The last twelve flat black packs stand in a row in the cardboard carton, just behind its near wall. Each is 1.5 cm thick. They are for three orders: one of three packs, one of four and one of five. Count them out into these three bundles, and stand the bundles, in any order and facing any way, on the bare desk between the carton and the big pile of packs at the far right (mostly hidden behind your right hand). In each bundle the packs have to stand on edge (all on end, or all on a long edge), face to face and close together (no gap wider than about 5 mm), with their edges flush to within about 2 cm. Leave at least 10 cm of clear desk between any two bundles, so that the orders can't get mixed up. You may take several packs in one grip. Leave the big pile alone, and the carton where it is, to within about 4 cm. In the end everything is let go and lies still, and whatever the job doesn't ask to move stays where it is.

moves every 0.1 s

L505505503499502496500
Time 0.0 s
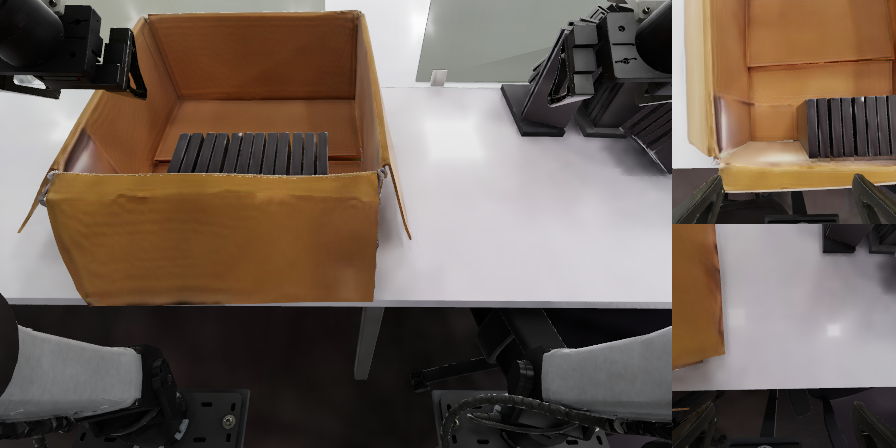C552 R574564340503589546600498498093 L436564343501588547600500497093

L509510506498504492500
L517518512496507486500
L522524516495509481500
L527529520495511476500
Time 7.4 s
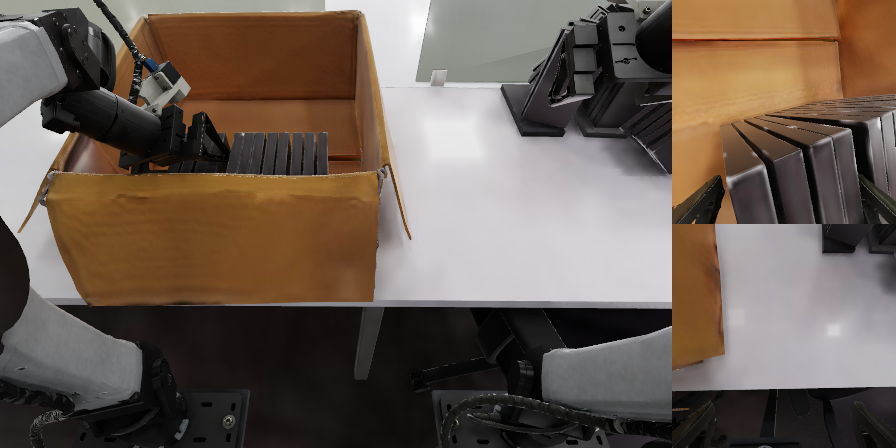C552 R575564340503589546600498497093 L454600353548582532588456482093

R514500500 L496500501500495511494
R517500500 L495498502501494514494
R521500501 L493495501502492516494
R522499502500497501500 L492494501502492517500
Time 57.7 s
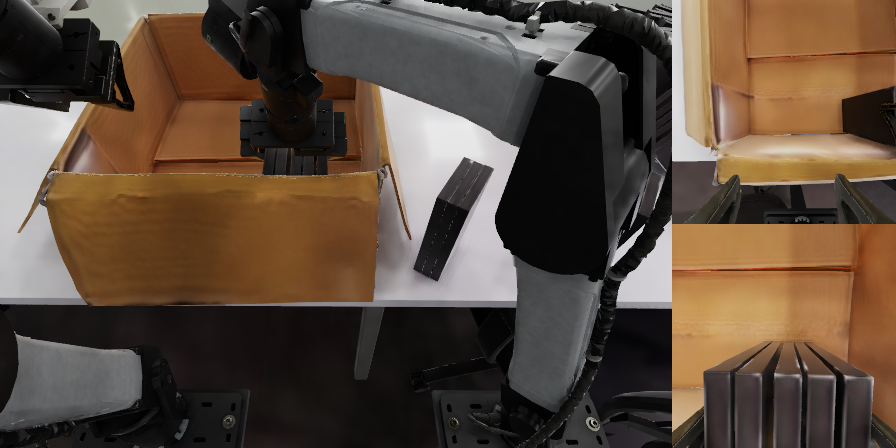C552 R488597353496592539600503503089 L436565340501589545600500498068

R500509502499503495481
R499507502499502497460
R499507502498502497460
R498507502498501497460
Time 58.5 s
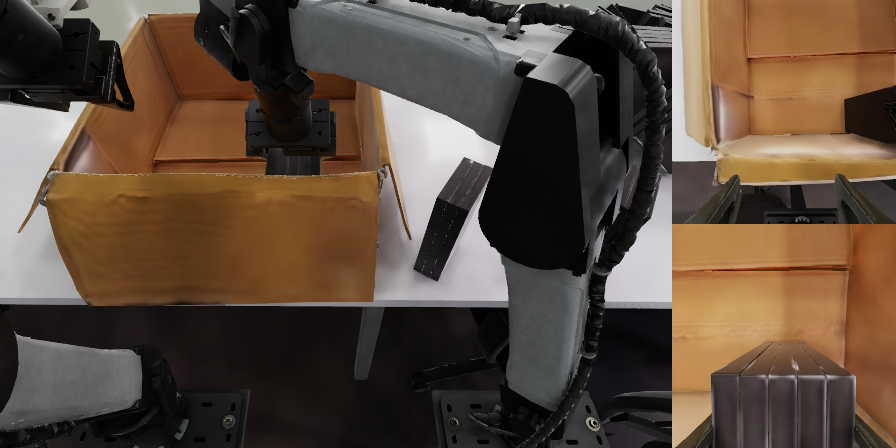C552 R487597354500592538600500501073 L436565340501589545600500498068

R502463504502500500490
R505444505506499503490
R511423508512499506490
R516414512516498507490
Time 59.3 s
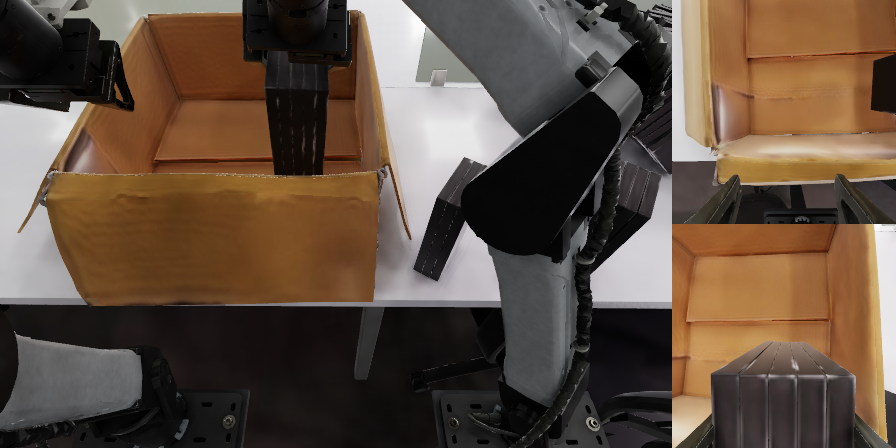C552 R492564362491583556600508504073 L436565340501589545600500498068

R543409520530496507490
R548403521532496509490
R560411518529501506490
R570425514524505503490
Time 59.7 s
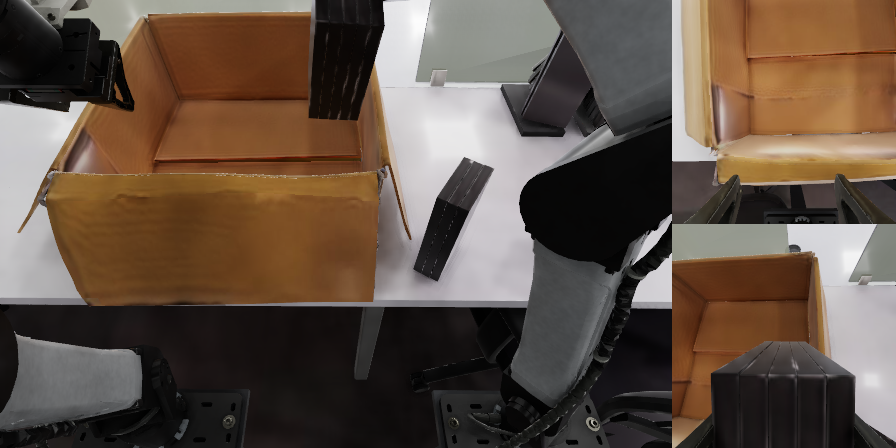C552 R505547367489571569599510506073 L436565340501589545600500498068

R574452510514509499490
R576472508507512497490
R572495511501512497490
R568510514497511498490
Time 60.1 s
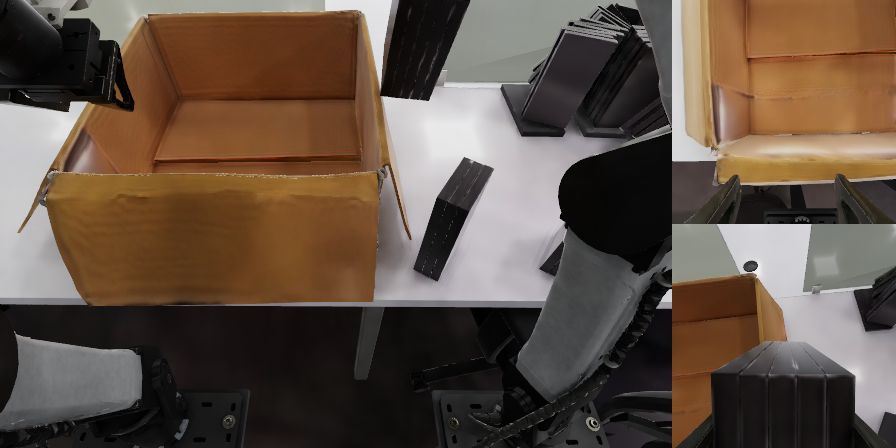C552 R533544372506571570599503489073 L436565340501589545600500498068

R560522517495509500490
R551526521495507503490
R543530524495506505490
R538532528495506506490
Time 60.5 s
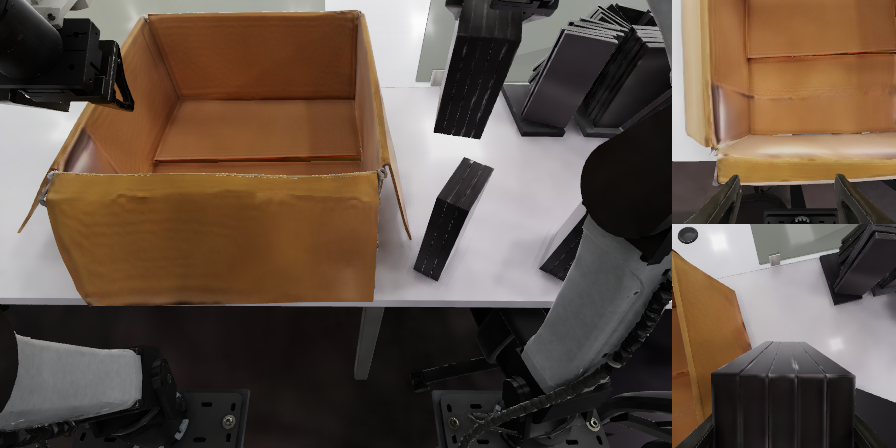C552 R553559376516582556596498474073 L436565340501589545600500498068

R535539532494506506490
R535546533491505506490
R534551529491505507490
R533551527491505507490
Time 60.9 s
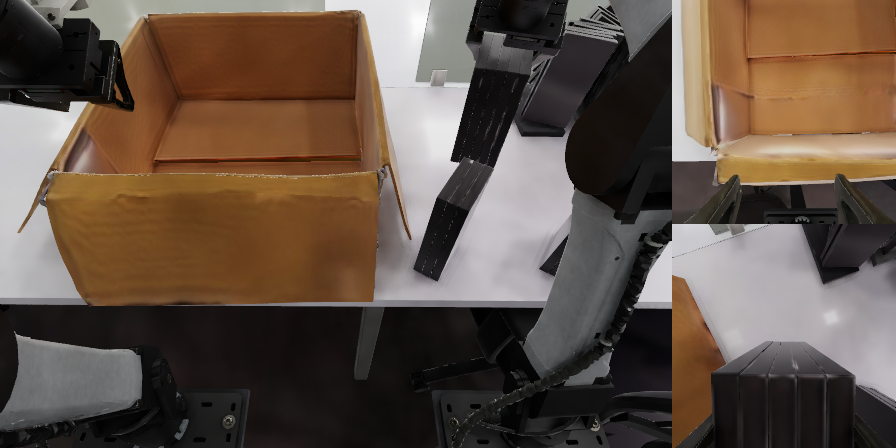C552 R567579383518591538593497463073 L436565340501589545600500498068

R526545522495504506490
R520542519497502505490
R510532515501500504490
R505524513503499504490
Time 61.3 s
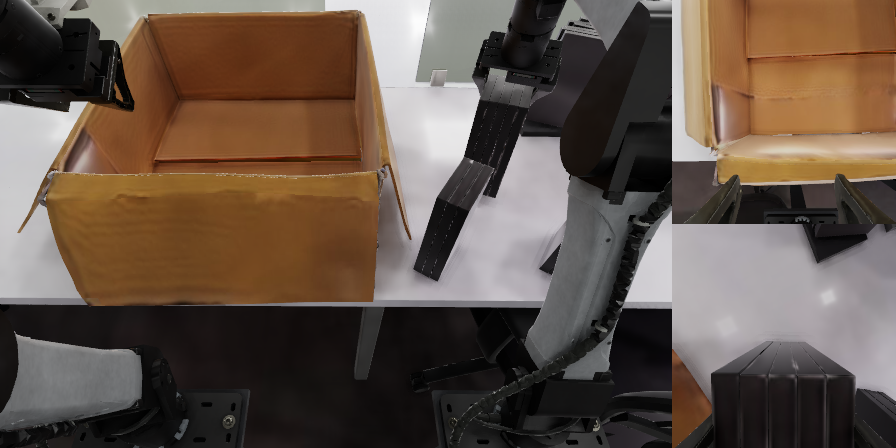C552 R574596386518595527591495458073 L436565340501589545600500498068

R501509512506498503490
R500499511507498503490
R500496510507498503490
R500496509506498503490
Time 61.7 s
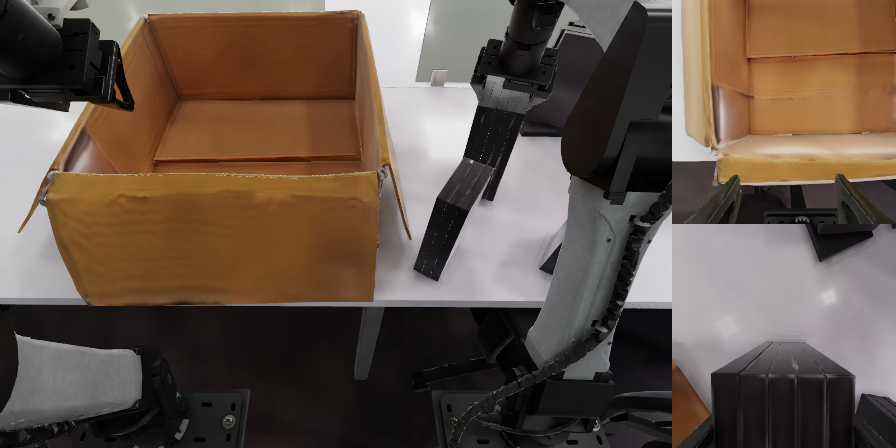C552 R574598387517595527591495458073 L436565340501589545600500498068

R499496508506498503490
R499496508505498503490
R499496506505498502490
R499495505504498502490
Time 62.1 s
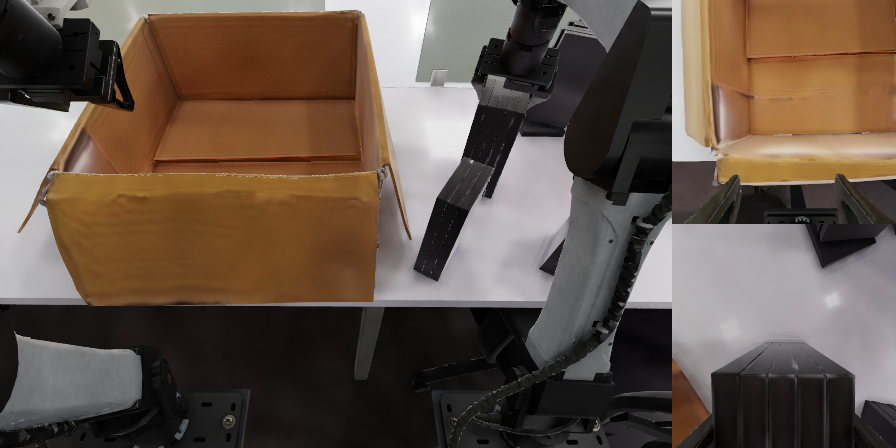C552 R575598388516594530591498459073 L436565340501589545600500498068

R498495502
R498495500
R498495499
R499495498
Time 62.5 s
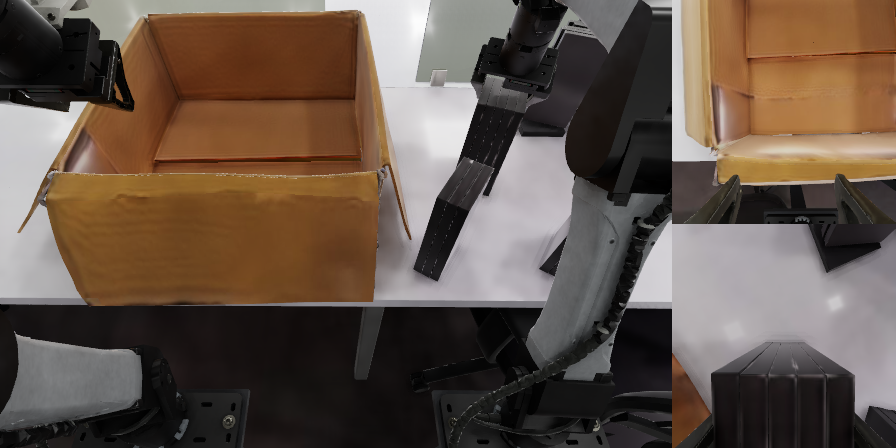C552 R574598389514594532592500460073 L436565340501589545600500498068

R499495497
R500495497
R501495497
R501495497
R501495497
R501495497
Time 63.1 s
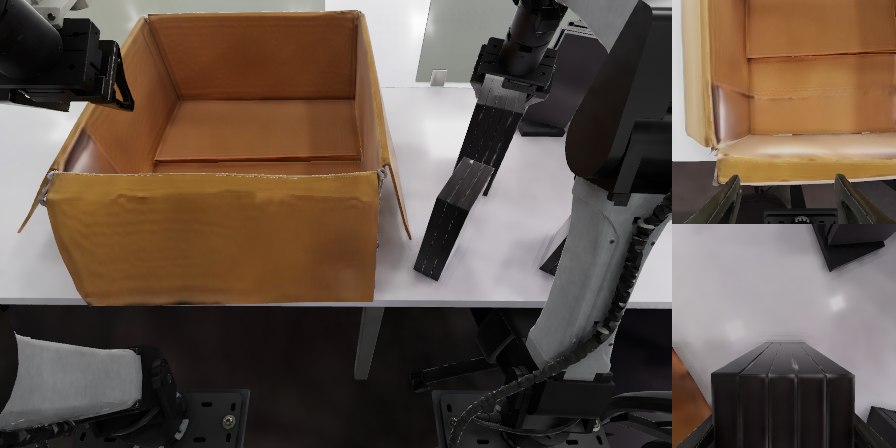C552 R574598389514594532592500460073 L436565340501589545600500498068

R501495498
R501495498
R501496500
R501496501
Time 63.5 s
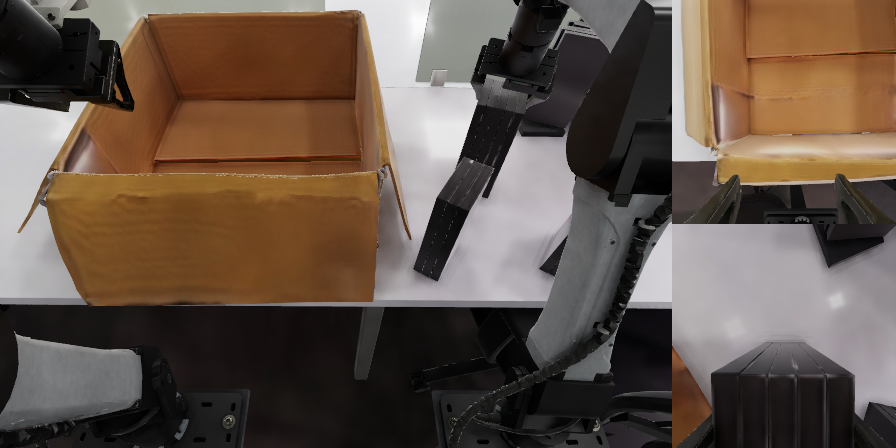C552 R574598388514594531592500460073 L436565340501589545600500498068

R501496502
R501497503
R501498503
R501498503
R501500502
R500503502
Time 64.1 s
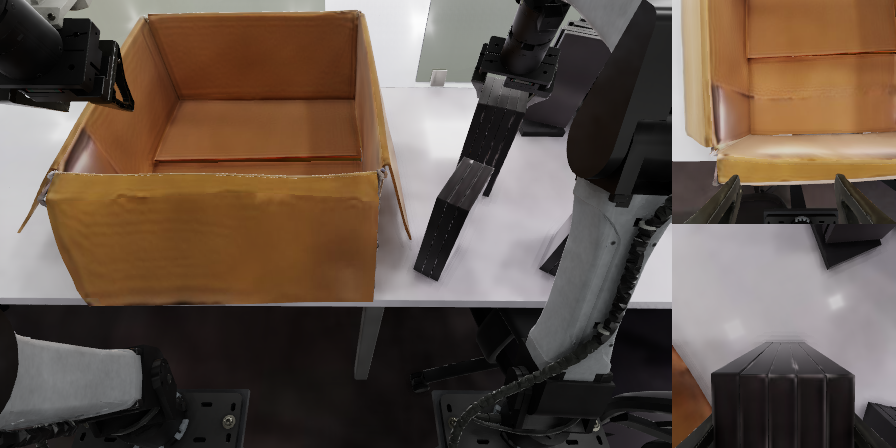C552 R574597388514594532592500460073 L436565340501589545600500498068

R500505502
R500507502
R500509501
R500512500
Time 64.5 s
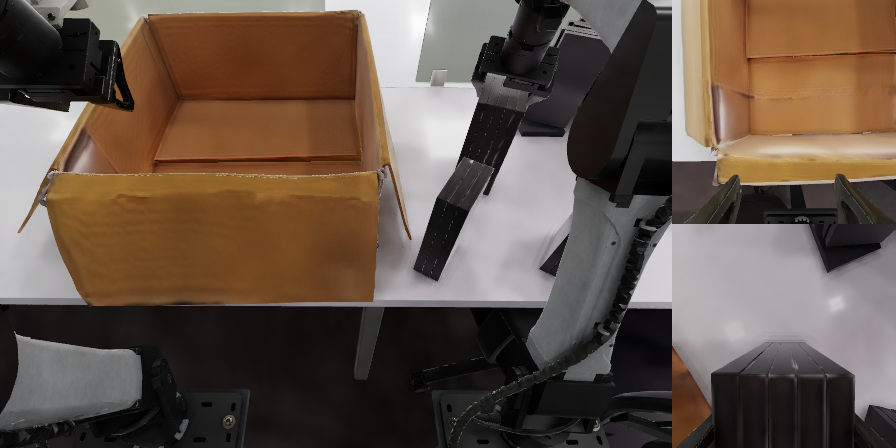C552 R574598389514593533592500460073 L436565340501589545600500498068

R500513499
R500513500
R500500500
hold
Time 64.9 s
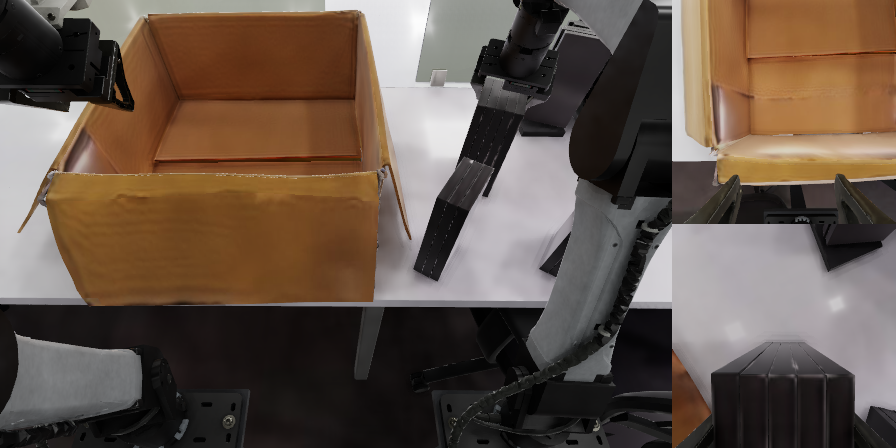C552 R574598389514593533592500460073 L436565340501589545600500498068

hold
R500503500
R500505499
R500505499
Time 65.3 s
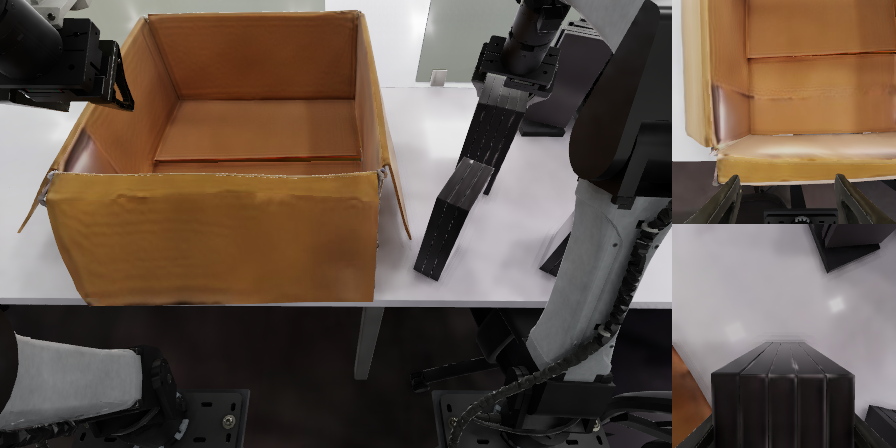C552 R574597389514593533592500460073 L436565340501589545600500498068

R500505500
R500505500
R500504501500500500522
R500504501500500500522
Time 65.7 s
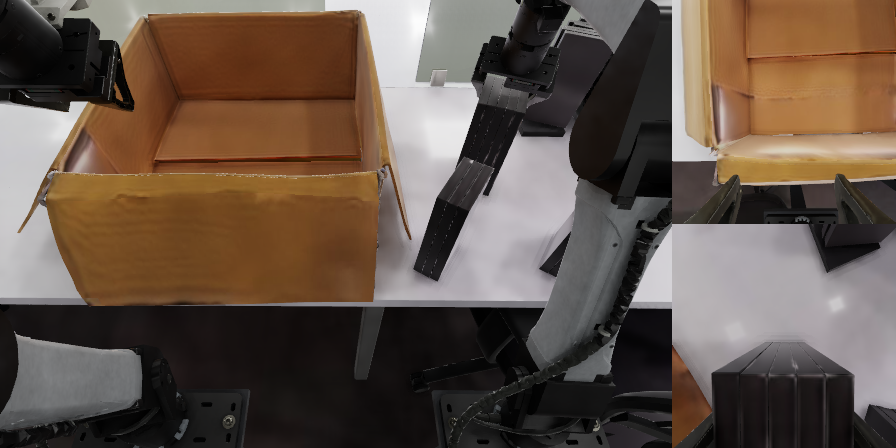C552 R574597389514593534592500460083 L436565340501589545600500498068

R500504500500500500519
R500505499
R499505498
R499506497
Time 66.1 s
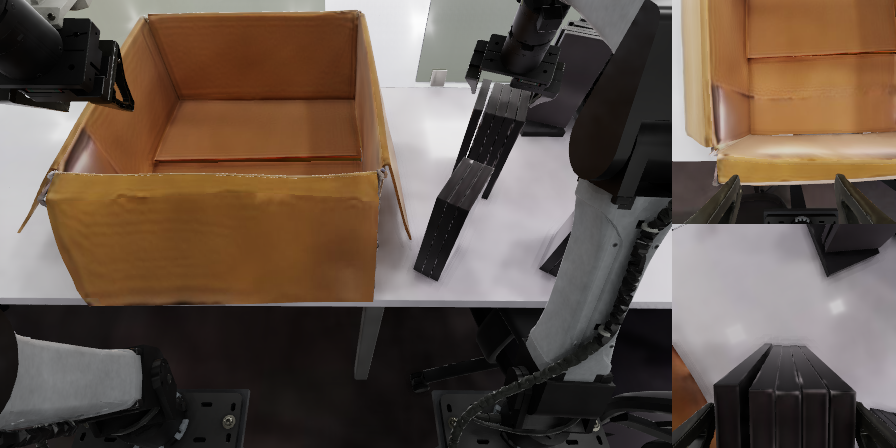C552 R574597390515593535592501460093 L436565340501589545600500498068

R499505497
R499504497
R499502498
R499501499
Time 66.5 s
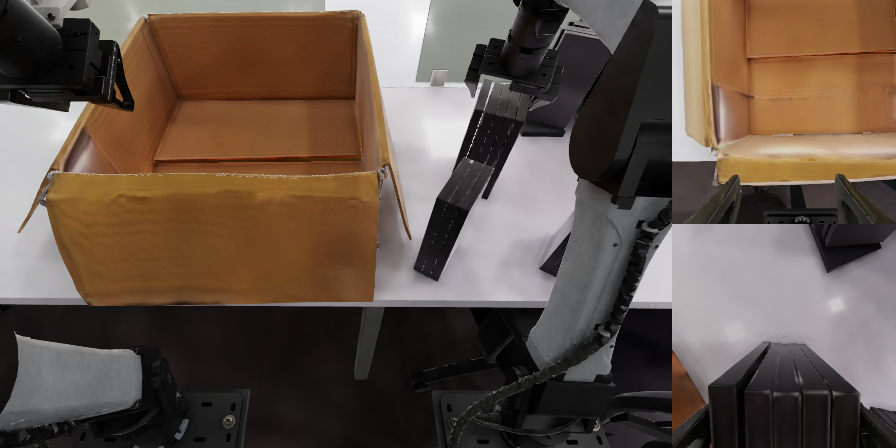C552 R574598389514593533592500460093 L436565340501589545600500498068

R500500499
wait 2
R500490500
R500480499
R499466497502500499500
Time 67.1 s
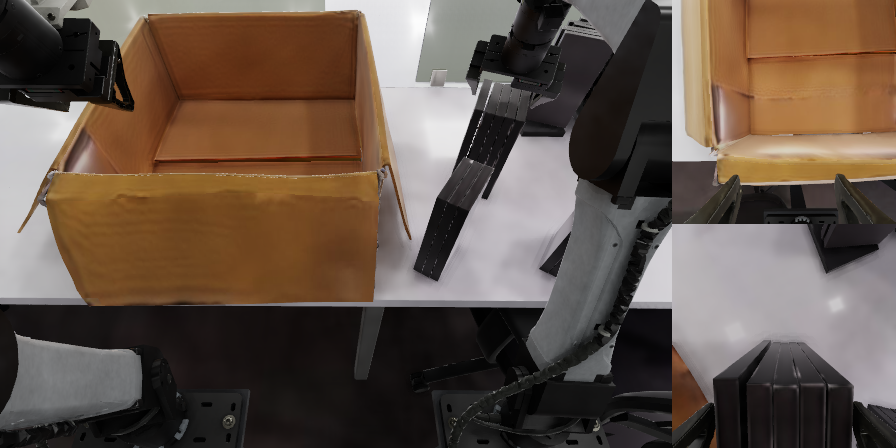C552 R574595389515593535592501460093 L436565340501589545600500498068

R499459495503500499500
R499461488504500498500
R500462482505500497500
R499466480506500496500
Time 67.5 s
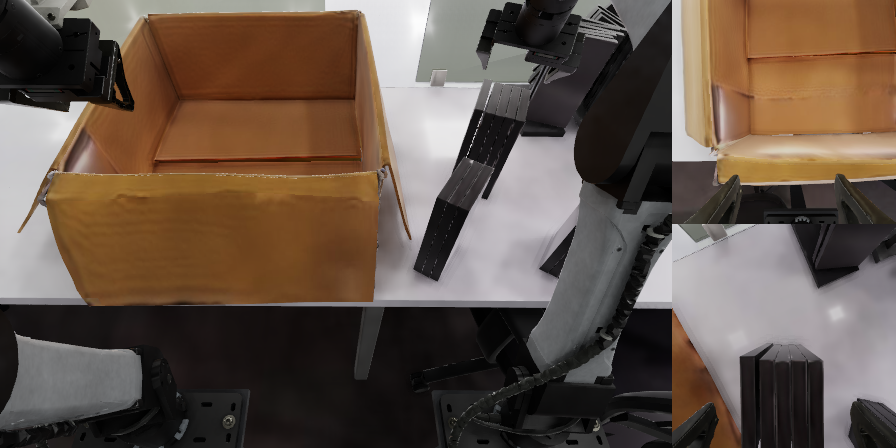C552 R575582387516590541591502460093 L436565340501589545600500498068

R499470481507500495500
R498485487504500496500
R498496496
R499502503
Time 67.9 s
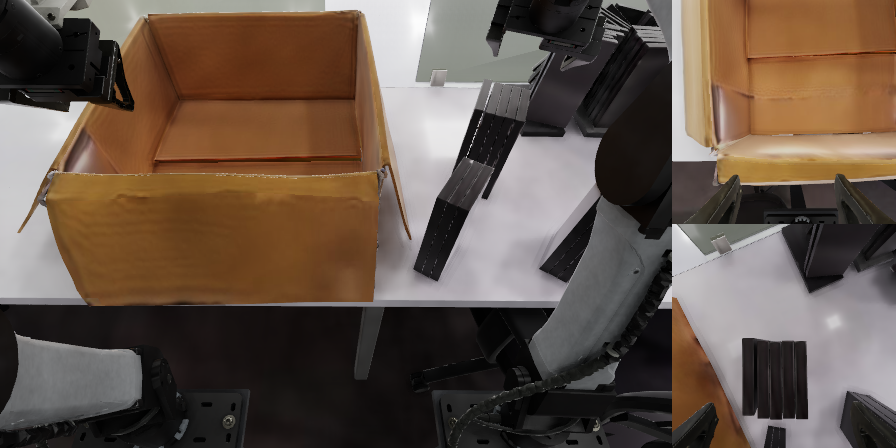C552 R574576382519587545591501459093 L436565340501589545600500498068

R499504504
R498505504
R498505504
R498504503
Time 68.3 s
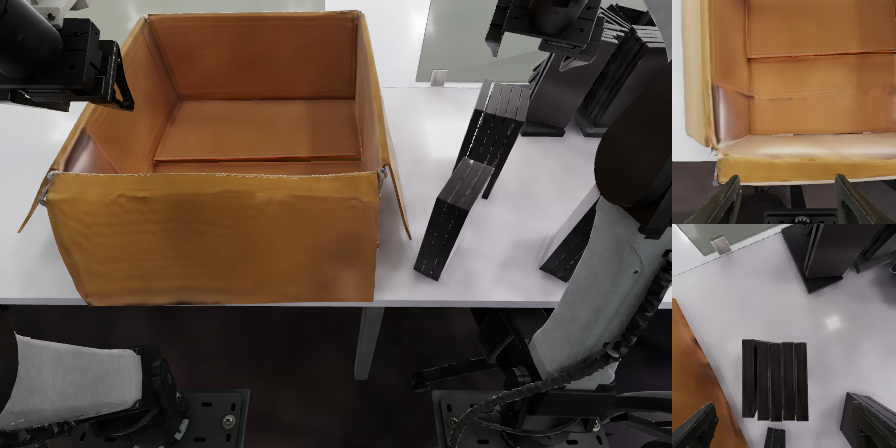C552 R574576382520587545591500459093 L436565340501589545600500498068

R499503503
R500503502
R500503501
R500503501
R500503501
R499503501
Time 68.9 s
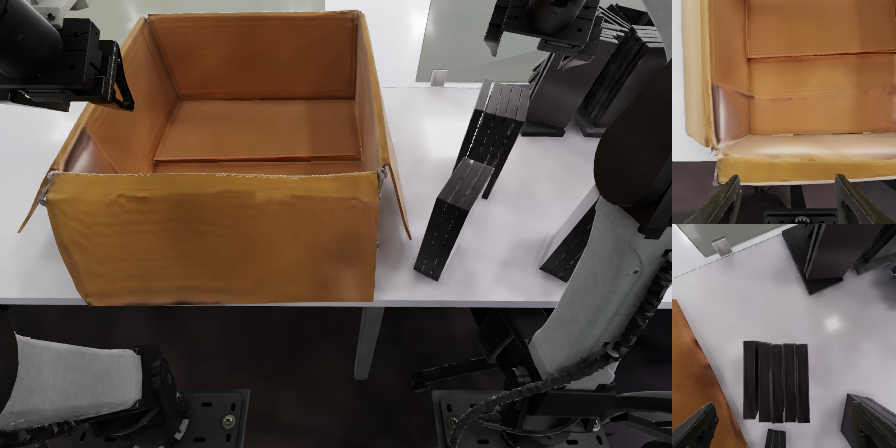C552 R574576383520587546591500460093 L436565340501589545600500498068

R500503501
hold
hold
hold
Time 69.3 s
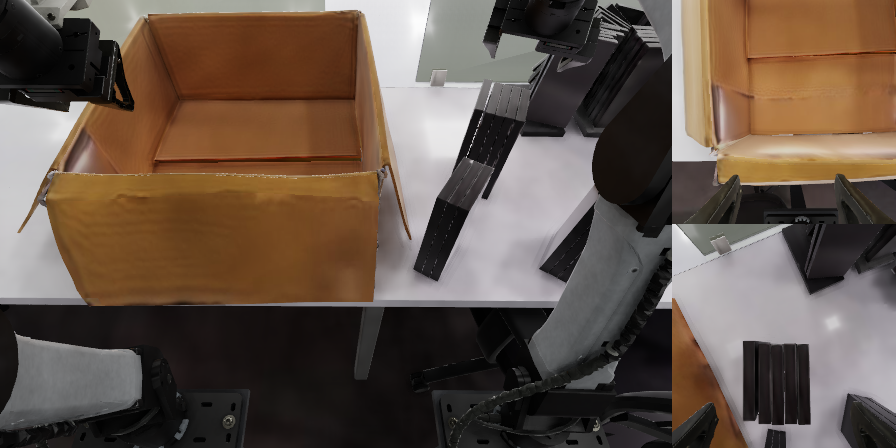C552 R574577383520587545591500460093 L436565340501589545600500498068

hold
hold
hold
hold
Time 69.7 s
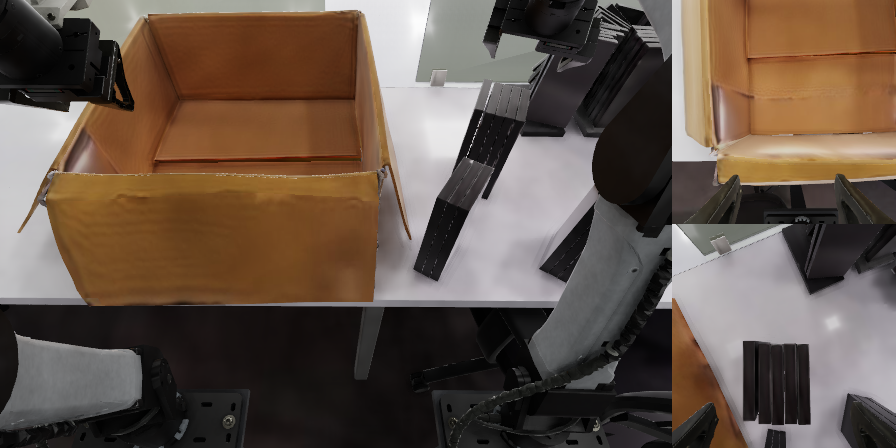C552 R574577383520587545591500460093 L436565340501589545600500498068

hold
hold
hold
hold
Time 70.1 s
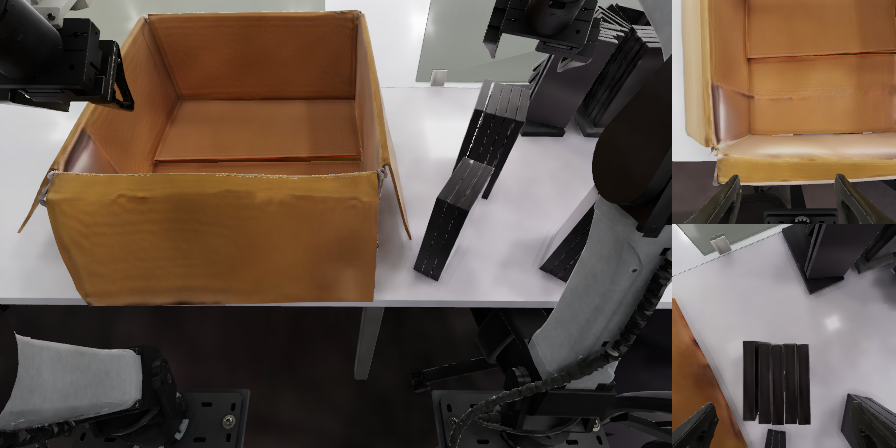C552 R574577383520587545591500460093 L436565340501589545600500498068

hold
hold
hold
hold
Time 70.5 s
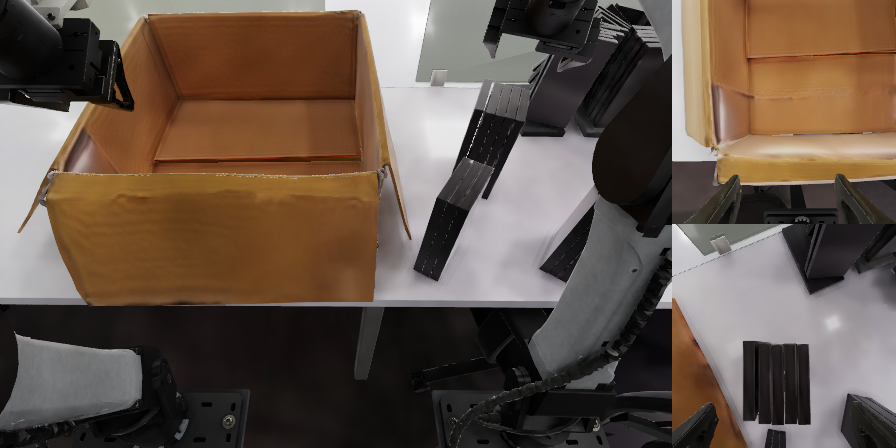C552 R574577383520587545591500460093 L436565340501589545600500498068

done
